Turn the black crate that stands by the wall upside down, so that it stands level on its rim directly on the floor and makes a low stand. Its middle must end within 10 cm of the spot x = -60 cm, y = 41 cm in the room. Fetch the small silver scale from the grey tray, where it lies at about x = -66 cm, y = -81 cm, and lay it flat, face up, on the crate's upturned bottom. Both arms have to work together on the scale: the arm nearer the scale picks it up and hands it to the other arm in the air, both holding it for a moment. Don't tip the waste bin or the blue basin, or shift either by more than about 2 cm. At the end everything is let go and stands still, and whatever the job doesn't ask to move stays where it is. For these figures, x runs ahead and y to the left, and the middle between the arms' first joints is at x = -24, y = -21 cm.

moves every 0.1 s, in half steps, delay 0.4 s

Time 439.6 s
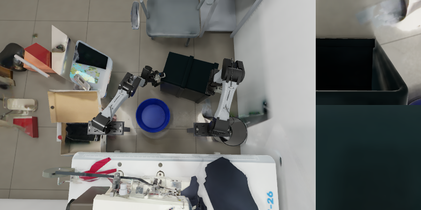C581 R510836361578560518520503402075 L602820333519598497470503405000

R592388503512528472500 L498508486
R592390503512528472500 L498508486
R592390503512528474500 L496508486
R594388501514528474500 L498508486
R594386501514528474500 L498508486
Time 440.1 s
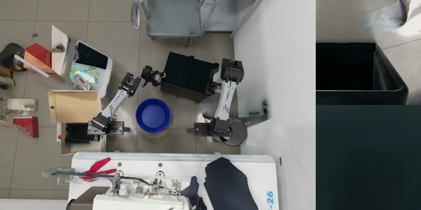C581 R511835361579559517520503402074 L603820333523597496470503405000

R590388501512528474500 L498508486
R500500500500500500500 L500500500500500500500
R500500500500500500500 L500500500
L490500502
L488500502
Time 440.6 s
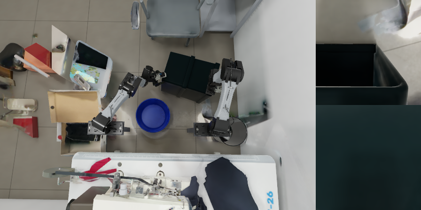C581 R513834361580557517518504402074 L604820333525597496470504405000

R488500496500500500514 L492502500498500502500
R476500492 L494504496494502504500
R470524486492498508495 L496510494496502504500
R466546484484494516495 L498516488
R470562482478492520495 L498516486
